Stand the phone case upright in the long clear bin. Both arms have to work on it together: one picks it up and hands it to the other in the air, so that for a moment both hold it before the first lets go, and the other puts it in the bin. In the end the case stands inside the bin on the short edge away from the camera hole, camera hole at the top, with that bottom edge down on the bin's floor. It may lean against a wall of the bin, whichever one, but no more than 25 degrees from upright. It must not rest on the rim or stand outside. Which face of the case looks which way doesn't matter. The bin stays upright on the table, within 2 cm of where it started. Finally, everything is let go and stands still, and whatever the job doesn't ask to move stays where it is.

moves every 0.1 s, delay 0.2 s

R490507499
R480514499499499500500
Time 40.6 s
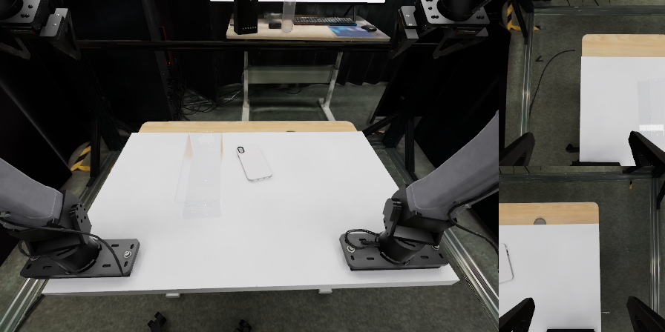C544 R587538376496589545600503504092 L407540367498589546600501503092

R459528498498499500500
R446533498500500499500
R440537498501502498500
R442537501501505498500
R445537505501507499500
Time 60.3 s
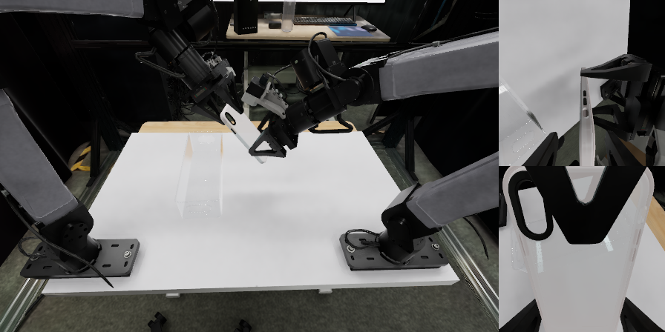C544 R505579354426566513521504598074 L495566356563576484574435483047

L503503499498499501460
L503503498498500501475
L502504499498499502492
L501504499499499502493
L501504499499499502493
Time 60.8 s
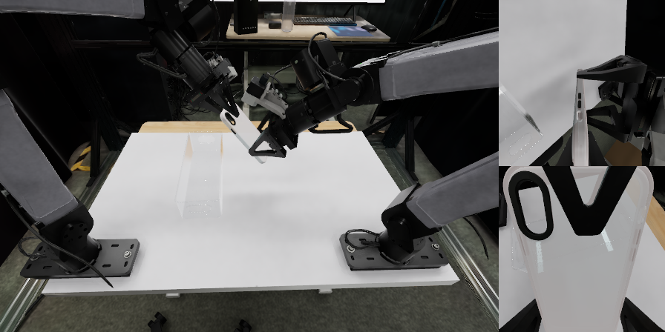C544 R505579354426566513521504598074 L496566356564575484573434483008

L501503499
L500503500
L500503500
R500498502 L499502500
R499498502 L499502501
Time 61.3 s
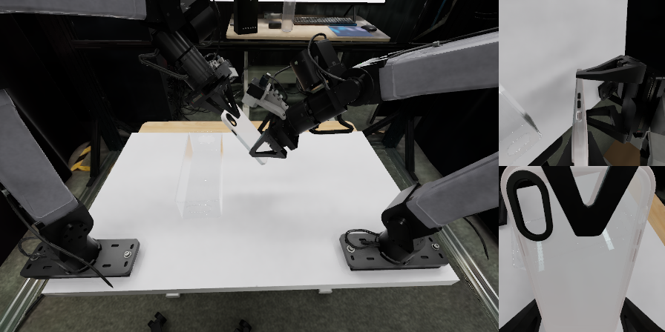C544 R505580353427567512521505598074 L497566356564575484573434484007

R499498502501501501519 L499502501
R499498502501501501519 L499502501
R499498502501500501517 L498501501
L498498501
L498495500
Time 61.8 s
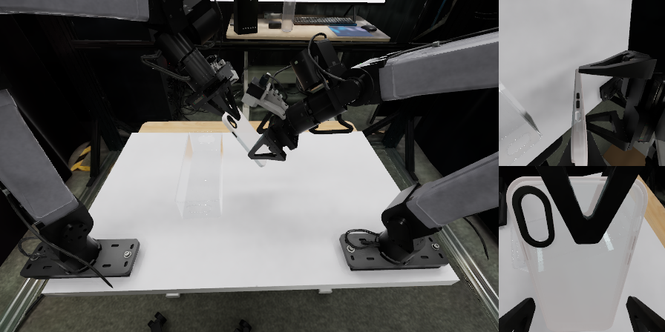C544 R505579354426566513521504598092 L497568356562577484575436486006

L499495500
R510493498 L499495499
R519486497 L500495498
R529478493 L494495498501501500494
R537476490 L489494499501499503494
R534478487497497498500 L486494499500498504494
R530483485496496498500 L472492501501496509494
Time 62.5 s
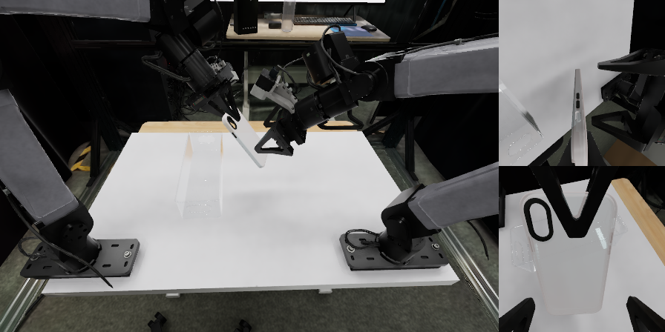C544 R513572355426564519525501597092 L496568356561577484576436485006

R527489484496495498500 L460489502502494513494
R523494485495495498500 L459486502503494513494
R514495486496494499500 L456483502504493515494
R506495487496494500500 L453483501505492517494
R502495488497495500500 L453488500505490520495
